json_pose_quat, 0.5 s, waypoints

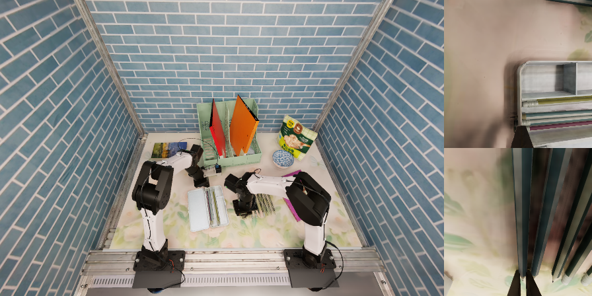R 179 -52 14, -22 -1 -98, 16 -99 -3, 6. L 327 123 39, -9 -42 -90, -96 -20 19, 0. Camera -123 64 885, 64 -2 -77, -1 -100 1
{"right": {"position": [0.179, -0.052, 0.014], "rotation": [0.004, -0.991, -0.081, 0.111], "gripper": 0.006}, "left": {"position": [0.327, 0.123, 0.039], "rotation": [0.199, 0.767, -0.602, 0.095], "gripper": 0.000}}

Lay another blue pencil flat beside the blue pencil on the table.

{"right": {"position": [0.179, -0.056, 0.013], "rotation": [-0.004, -0.991, -0.080, 0.110], "gripper": 0.018}, "left": {"position": [0.326, 0.127, 0.033], "rotation": [0.183, 0.770, -0.606, 0.082]}}
